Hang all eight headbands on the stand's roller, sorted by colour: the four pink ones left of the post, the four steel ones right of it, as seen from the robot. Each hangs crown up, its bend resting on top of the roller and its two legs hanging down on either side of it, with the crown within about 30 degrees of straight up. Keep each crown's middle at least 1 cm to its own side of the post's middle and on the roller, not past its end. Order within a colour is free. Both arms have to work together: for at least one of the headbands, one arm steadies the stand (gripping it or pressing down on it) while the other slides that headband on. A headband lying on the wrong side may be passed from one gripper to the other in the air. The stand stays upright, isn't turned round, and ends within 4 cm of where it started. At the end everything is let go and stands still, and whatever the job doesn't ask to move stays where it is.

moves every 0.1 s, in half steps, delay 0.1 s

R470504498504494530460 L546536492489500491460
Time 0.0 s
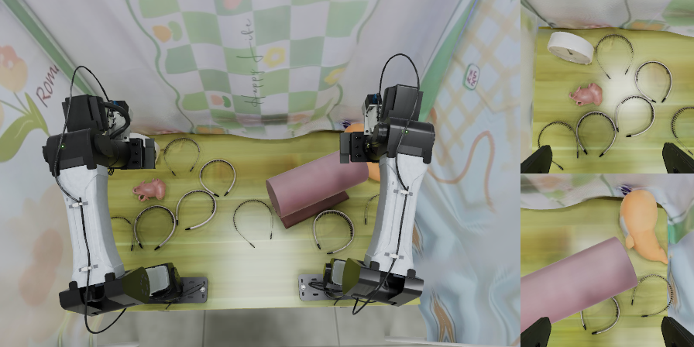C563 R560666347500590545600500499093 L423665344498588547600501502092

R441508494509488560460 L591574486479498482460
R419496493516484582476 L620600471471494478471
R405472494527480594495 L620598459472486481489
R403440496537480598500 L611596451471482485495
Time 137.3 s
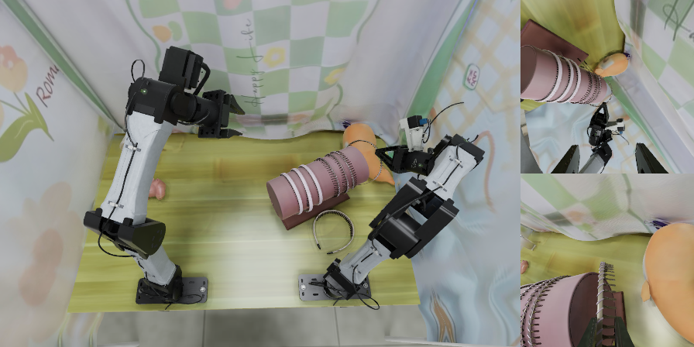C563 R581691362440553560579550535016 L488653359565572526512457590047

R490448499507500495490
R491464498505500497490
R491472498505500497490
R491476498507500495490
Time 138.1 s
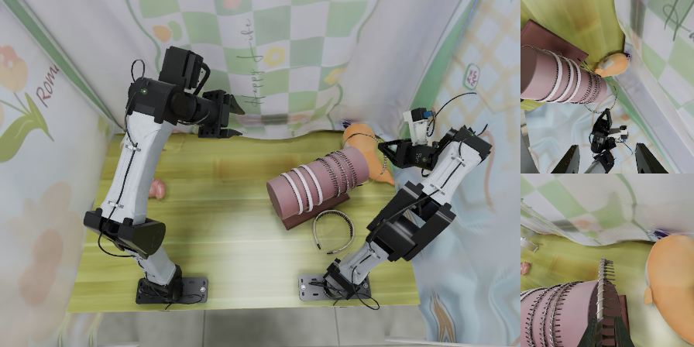C563 R580684362441553561580548536016 L488653359565572526512457590047

R496492502
R499496502
R499496502
hold
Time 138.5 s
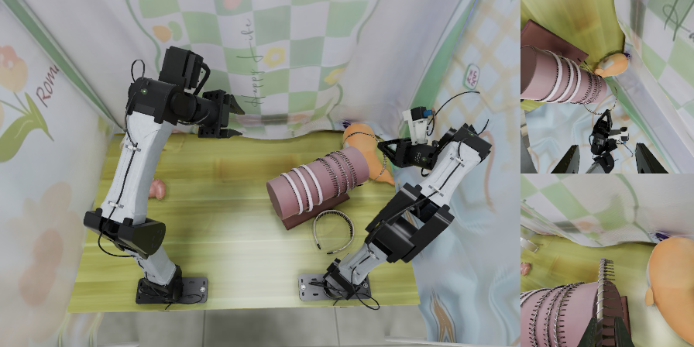C563 R579683362441553561580547536016 L488653359565572526511457590047

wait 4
R485500493502500494490
R468498485504500490490
R453506475506500481490
R452520469505502476490
R458536469505504470490
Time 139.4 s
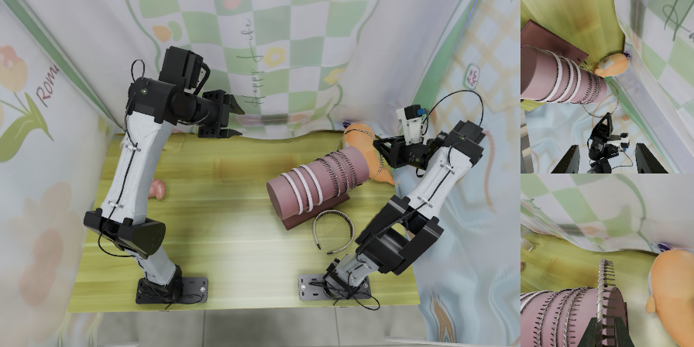C563 R574678361445552566584535542016 L488653359565572526511457590047

R465546470504506464490
R474562472502506464490
R481576476500508463490
R494582482494508474490
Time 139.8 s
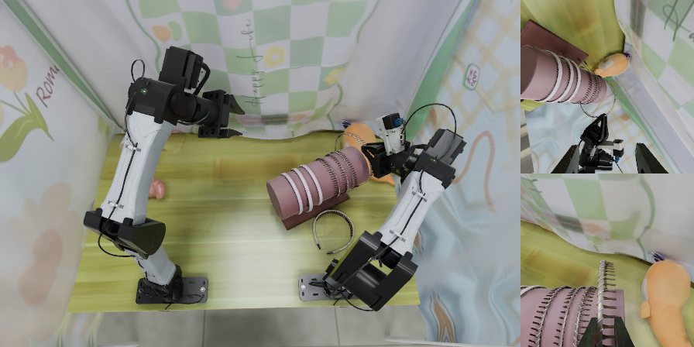C563 R566679357456553573589510545016 L488653359565572526511457590047

R500580484490510481490
R509564492488510490490
R509552492485508495490
R511542496489506498490
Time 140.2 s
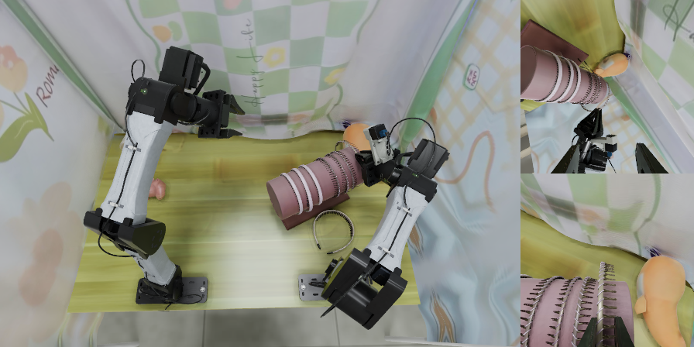C563 R564685355463555575590501544016 L488653359565572526512457590047

R511540496489506498490
R510540495489506498490
R510540495489506498490
R508532497491504498490
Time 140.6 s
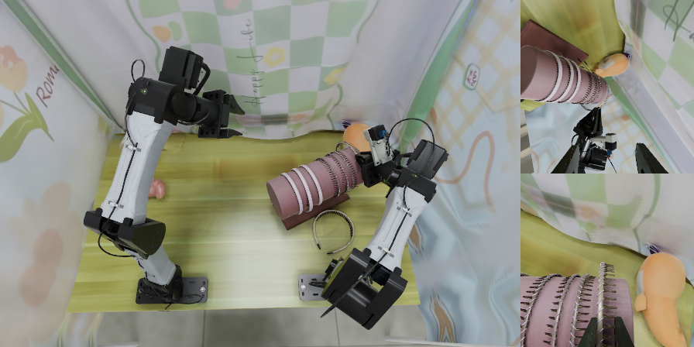C563 R564687355464557574590501543016 L488653359565572526512457590047

R506520500494502500490
R504514501
R503510500
R503508500
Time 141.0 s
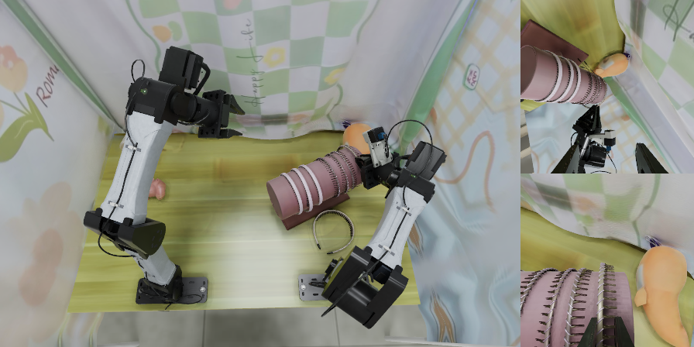C563 R565689355465559573591502542016 L488653359565572526512457590047

hold
hold
hold
hold
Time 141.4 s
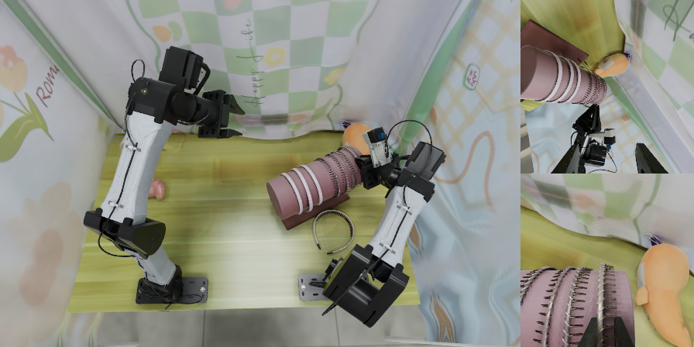C563 R565690355465559572591503542016 L488653359565572526512457590047

hold
R500496497501500498514
R501492496501500498511
R509474484501500498508
R515456471
R526408461504498495534
